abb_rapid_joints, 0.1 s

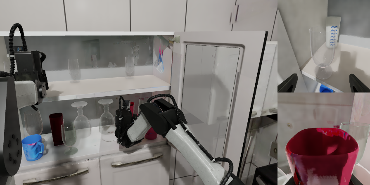R joints 24 151 97 56 46 -1, 630 -92 110, 93 -38 4, -38 -93 -2, 58. L joints 2 78 64 9 -24 -2, 441 323 369, 89 44 -8, 44 -90 0, 87. Camera -268 93 528, 92 -25 -31, -26 -97 0
T_ROB_R: MoveAbsJ [24.1,150.6,97.4,56.2,46.1,-1.0], vmax, fine, tool0;
T_ROB_R: g_MoveTo 57.7;
T_ROB_L: MoveAbsJ [2.1,78.1,64.2,8.7,-24.2,-2.3], vmax, fine, tool0;
T_ROB_L: g_MoveTo 87.0;

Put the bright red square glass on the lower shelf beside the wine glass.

T_ROB_R: MoveAbsJ [24.4,151.3,96.8,54.0,46.3,0.0], vmax, fine, tool0;
T_ROB_R: g_MoveTo 16.7;
T_ROB_L: g_MoveTo 87.7;
